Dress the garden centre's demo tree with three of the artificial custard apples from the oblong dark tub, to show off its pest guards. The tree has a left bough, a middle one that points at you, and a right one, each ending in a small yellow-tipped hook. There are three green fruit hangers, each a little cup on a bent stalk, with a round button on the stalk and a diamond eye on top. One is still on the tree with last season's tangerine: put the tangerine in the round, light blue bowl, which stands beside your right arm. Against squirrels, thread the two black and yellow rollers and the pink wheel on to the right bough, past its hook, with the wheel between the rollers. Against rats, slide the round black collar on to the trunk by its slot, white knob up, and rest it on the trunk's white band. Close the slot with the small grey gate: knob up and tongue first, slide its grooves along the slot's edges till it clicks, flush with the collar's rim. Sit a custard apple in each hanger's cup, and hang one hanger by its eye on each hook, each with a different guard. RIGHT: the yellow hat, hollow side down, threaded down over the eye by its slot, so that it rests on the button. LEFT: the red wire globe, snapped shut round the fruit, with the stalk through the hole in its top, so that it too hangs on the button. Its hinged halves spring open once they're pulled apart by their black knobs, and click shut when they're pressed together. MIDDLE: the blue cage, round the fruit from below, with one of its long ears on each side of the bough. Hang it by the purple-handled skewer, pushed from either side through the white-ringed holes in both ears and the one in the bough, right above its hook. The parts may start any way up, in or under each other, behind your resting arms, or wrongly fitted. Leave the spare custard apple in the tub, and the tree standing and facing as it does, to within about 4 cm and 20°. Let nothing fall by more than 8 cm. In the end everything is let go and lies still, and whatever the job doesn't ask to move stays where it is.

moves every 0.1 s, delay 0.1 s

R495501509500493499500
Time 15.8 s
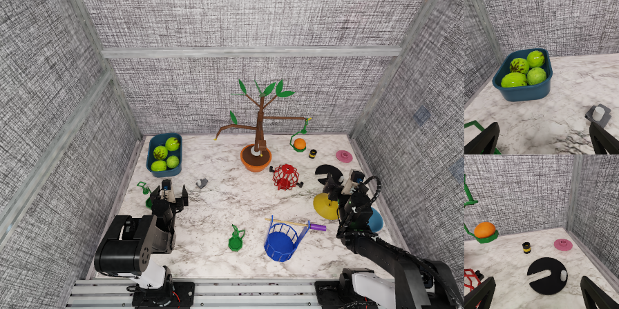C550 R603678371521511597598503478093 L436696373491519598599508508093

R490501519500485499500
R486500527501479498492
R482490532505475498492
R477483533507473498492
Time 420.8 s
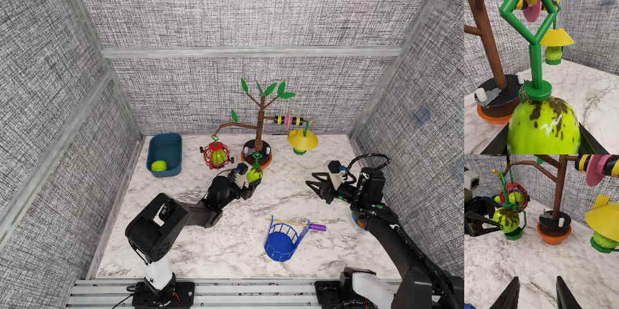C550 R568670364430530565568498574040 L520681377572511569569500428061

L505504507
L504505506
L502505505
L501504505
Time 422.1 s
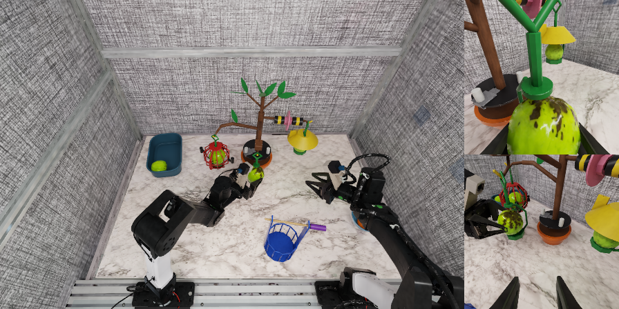C550 R568670364430530565568498574040 L522683378572510569569500428061

L500504502
L500504502
L500504502
L500504502
L500504502
L500504502
L500504501
L499504500
L499504500
L499504500
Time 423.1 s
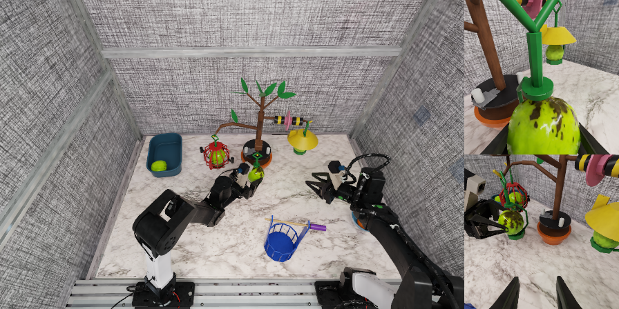C550 R568670364430530565568498574040 L522683379572510569569500428061

L499504500
L499504500
L499504500
L499503500
L499503500
L499504500498500500532
L499504500498500500532
L499503500499500500520
hold
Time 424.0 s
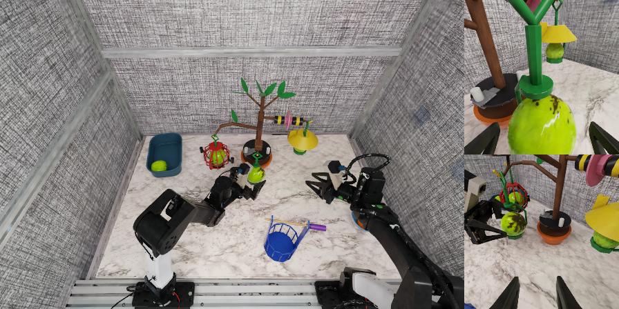C550 R568670364430530565568498574040 L522684379572510569569500428092

hold
hold
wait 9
L490498490
L481496482
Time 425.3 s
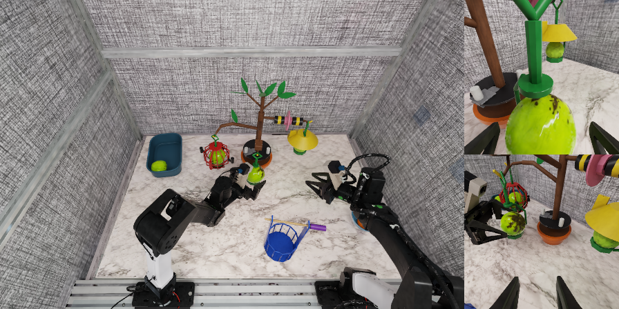C550 R568670364430530565568498574040 L522685378572511569569499428092

L474492474
L473481473503500498500
L473477472502499499494
L475478469500497501494
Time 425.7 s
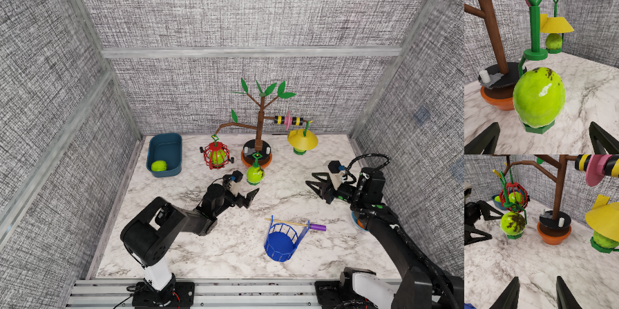C550 R568670364430530565568498574040 L513684369571513569570499429091

L482485476498497502493
L484489474494494505489
L485496471490492508489
L485500469488491509490
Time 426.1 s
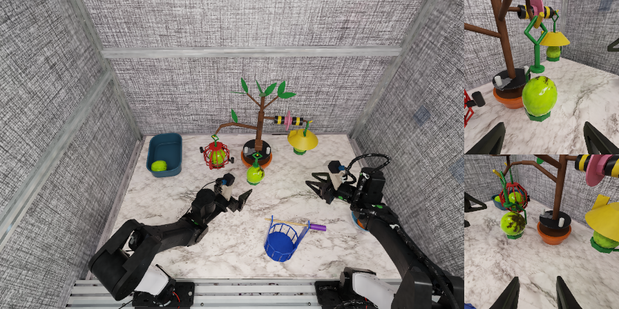C550 R568670364430530565568498574040 L508675360568513572572499431076

L483499468487488510489
L481506468484486512489
L482508471484486512490
L484500471486484511489
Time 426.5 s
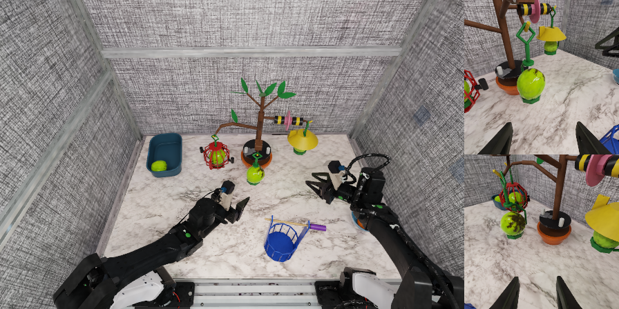C550 R568670364430530565568498574040 L506671347562523574577497436061

L487498469487482511489
L489498470488483510490
L489497471489481510489
L489497471490479509489
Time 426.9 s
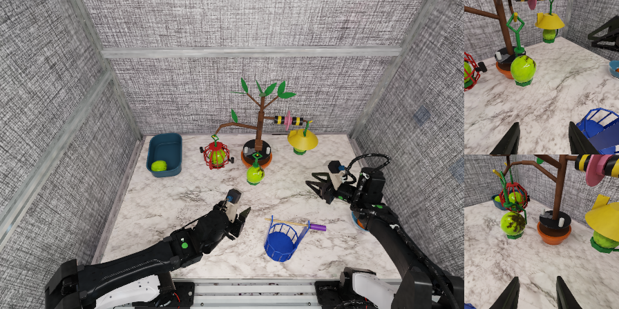C550 R568670364430530565568498574040 L507668336555535576582496442047

L490496474492480508492
L493497473492480508490
L492497473493479508493
L493495475494481507500
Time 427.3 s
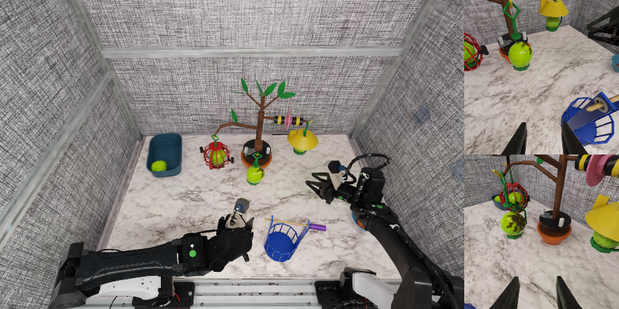C550 R568670364430530565568498574040 L511666324542546578589495455032

L498497474496481506500
L500500477496480506500
L500500483498483506500
L505504487500485505494
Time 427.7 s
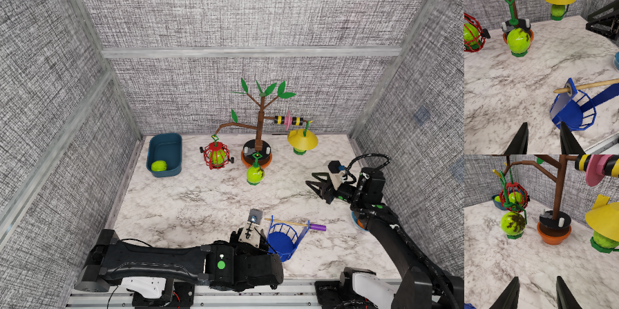C550 R568670364430530565568498574040 L518666313531554578594495467032

L506505492501485505494
L508502495502488504500
L508504498503491504500
L505504503504492504500
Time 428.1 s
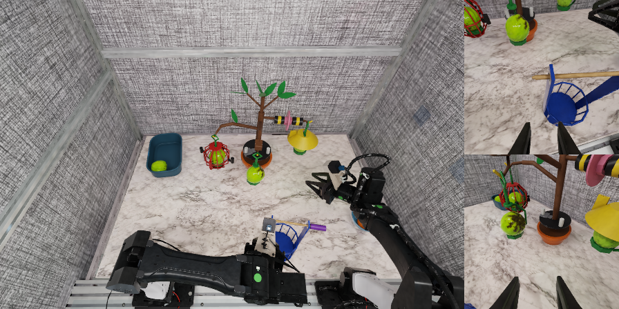C550 R568670364430530565568498574040 L524670310521557580597496477026

L507502505504494503500
L506501505504495503500
L501501508504497504500
L499498510504498503500
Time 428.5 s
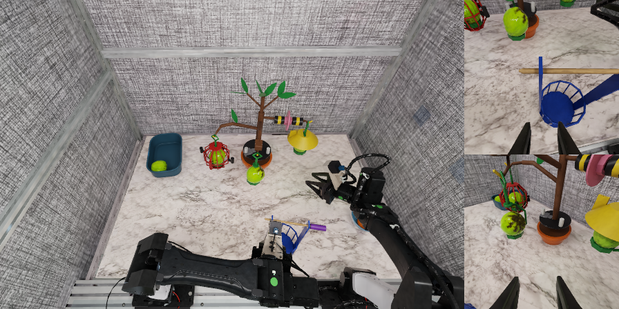C550 R568670364430530565568498574040 L528672309518557580598495482026

L497499512504498504500
L497500513505498504500
L497502513505499505500
L497504512505500506500
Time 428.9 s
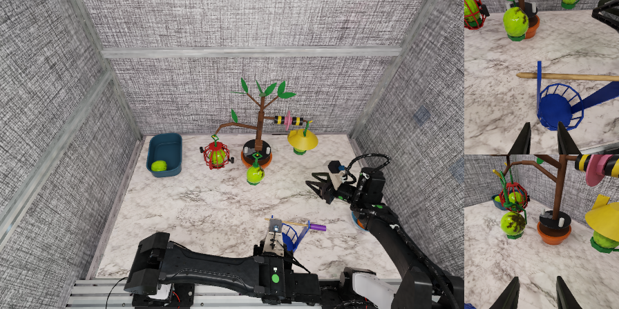C550 R568670364430530565568498574040 L529672311518557580598492484026

L496505511505500508500
L495503509504500508500
L494502507504501508500
L494501506504501508500
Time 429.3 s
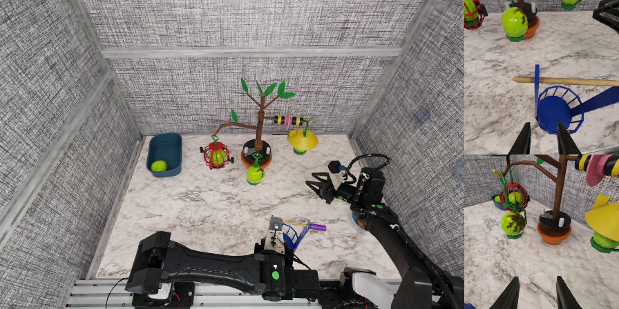C550 R568670364430530565568498574040 L529673313518557581598492484026

L493501506504500507500
L492501506504500507500
L492501506504500507500
L492501505504500508500
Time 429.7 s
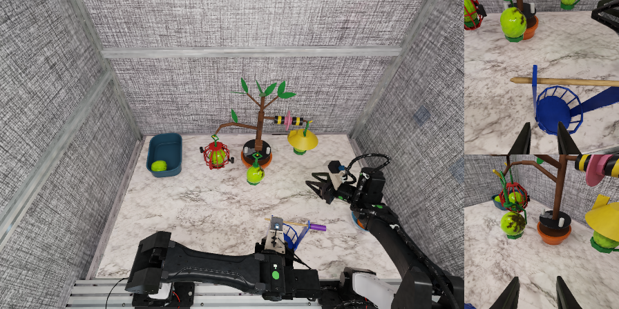C550 R568670364430530565568498574040 L530673313518556581598492483026

L492501506504500508500
L492501506504500508500
L492501506504500508500
L492501505504500507500
L492501505504500507500
L492501505504500507500
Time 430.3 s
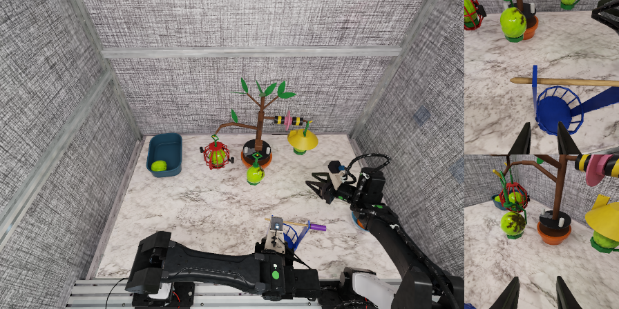C550 R568670364430530565568498574040 L530673313518556581598493483026

L492500505504500507500
L493500505504500507500
L493500505503500506500
L493500504503499506500
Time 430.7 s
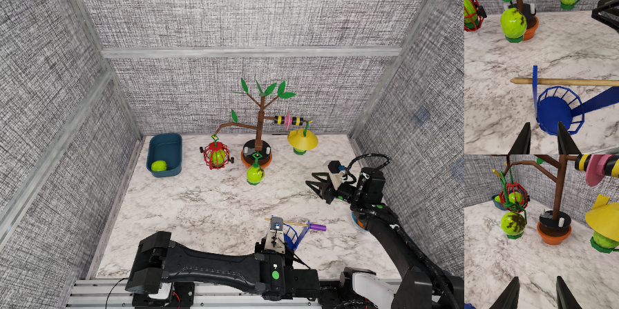C550 R568670364430530565568498574040 L530673313518556581598493483026

L493501504503499506500
L493500504503500506500
L494500504503500505500
L494500504503500505500
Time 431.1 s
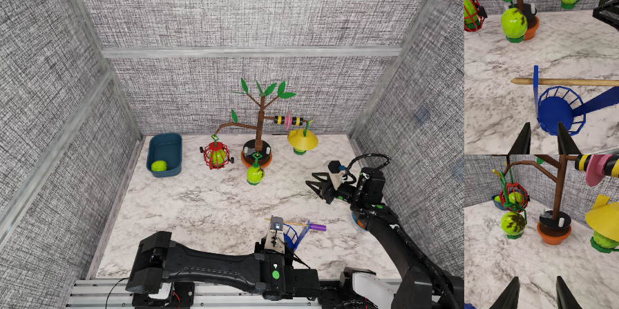C550 R568670364430530565568498574040 L529674313517556581598494483026

L494500504503500505500
L494500504503499505500
L494500504503499505500
L494500504503499505500
L495503509503499505504
L495507515503499505500
L497510518503499505506
L499511519502500504500
L503509516502501502500
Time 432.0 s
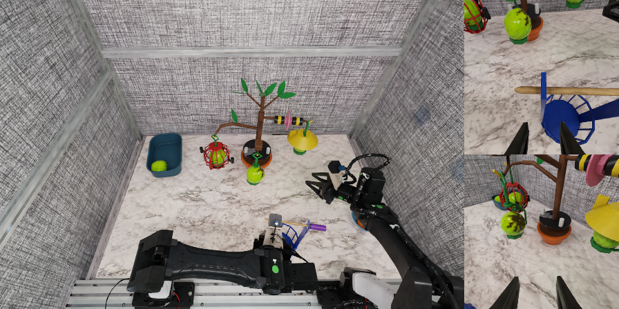C550 R568670364430530565568498574040 L528676318514556582599497485033

L504509515
L503506509
L503505508
L503505507
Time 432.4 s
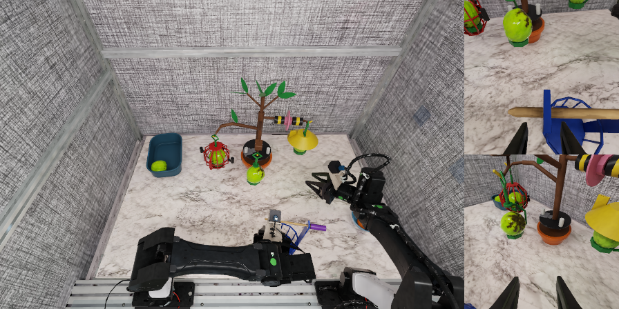C550 R568670364430530565568498574040 L529678322514555582599498485033

L502506507
L502507508
L502507507
L502508507
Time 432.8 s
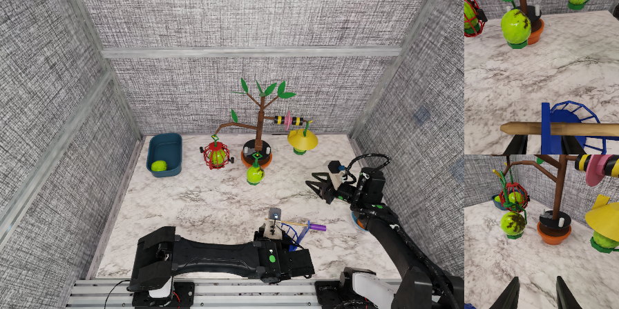C550 R568670364430530565568498574040 L529680324514554583599498485033

L502507505
L502506502
L502505500
L502505499
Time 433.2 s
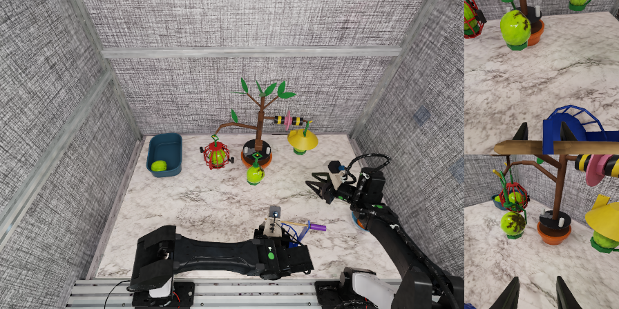C550 R568670364430530565568498574040 L529680326514554583599498485033

L501505499
L501505499
L500505499
L500505499
L500505499
L500505499
L500505499
L500505499
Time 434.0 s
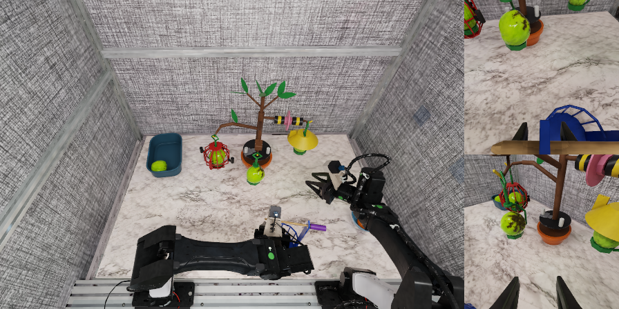C550 R568670364430530565568498574040 L530680326514554583599498484033

L500504500
L500502500
hold
hold
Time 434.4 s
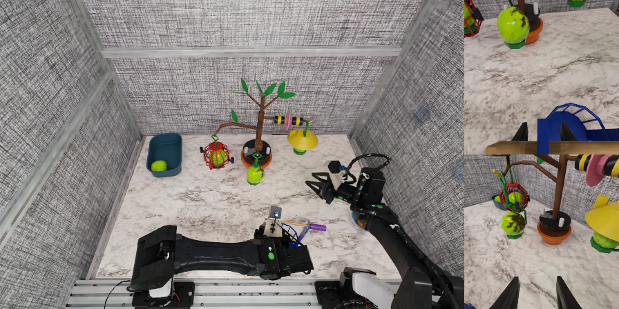C550 R568670364430530565568498574040 L530681326514555582599499484033

hold
L500501500500500500468
L500501500500500500468
L500500500500500500486
hold
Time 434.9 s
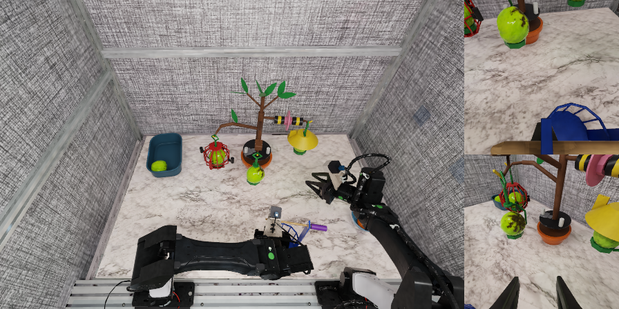C550 R568670364430530565568498574040 L530681326514555582599499484004

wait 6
L499493501
L499486502
L495479506
L491473510
L484474517
L479474522
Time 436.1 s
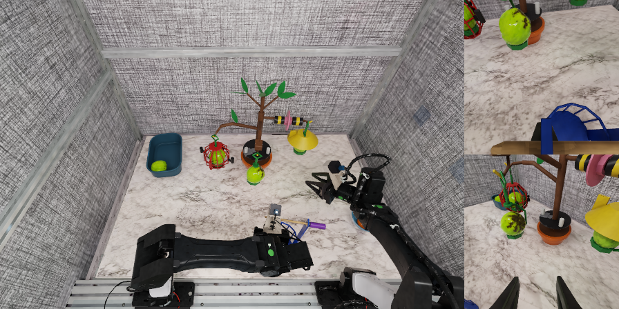C550 R568670364430530565568498574040 L528680328512556582599502484004

L475478525502500496497
L476482526502500496497
R495495491504497494500 L480485525502501495497
R490490483508494489500 L483485525502502494497
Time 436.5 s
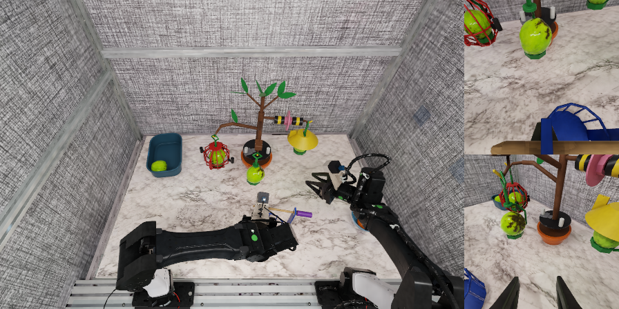C550 R568670363430530565567498574040 L518678336509557582599505486004

R487485476512491484500 L484484525503502493497
R484483473514489482500 L485482525503502492497
R485483474514489481500 L487482525504502492497
R485486474514489480500 L488482524504503492497
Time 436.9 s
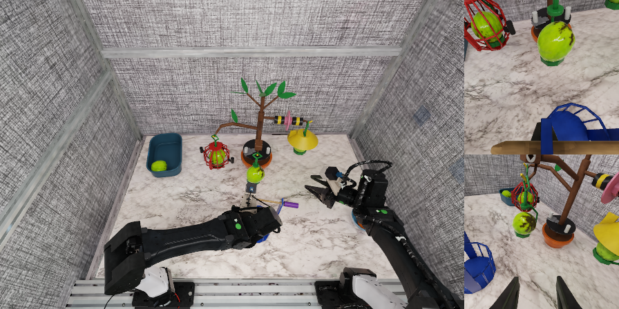C550 R564665356428531562559480578040 L510679344507558581599505487004

R486487474513489480500 L491484521504503492497
R486488473513489480500 L494485519504503492497
R487488473513490480500 L496486517504503493497
R488488473513490479500 L497487516504503493497
